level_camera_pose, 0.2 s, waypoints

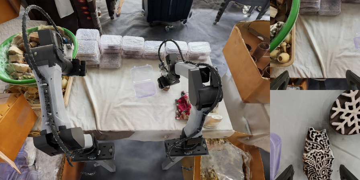R 179 842 554, -11 97 22, 92 2 39, 73. L -269 557 440, -1 88 48, 100 0 1, 93. Camera 878, -1 85 52, 100 1 0
R545711389489597522592502539073 L433639360499588548600500501093

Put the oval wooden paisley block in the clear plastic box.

R544712390492597521593500538074
